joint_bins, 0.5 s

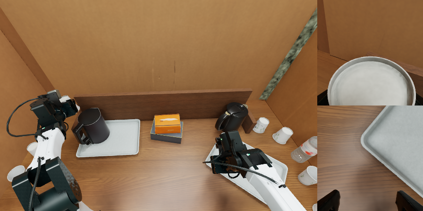R joints 8 62 50 -60 2 7, 220 -228 152, 32 0 -95, 1 -100 1, 54. L joints 31 99 78 3 18 -5, 483 475 297, 94 19 -30, 25 -95 19, 60. Camera -43 31 820, 69 0 -73, -2 -100 -2

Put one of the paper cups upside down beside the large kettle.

128 128 128 128 128 128 156 81 112 114 122 61 111 142
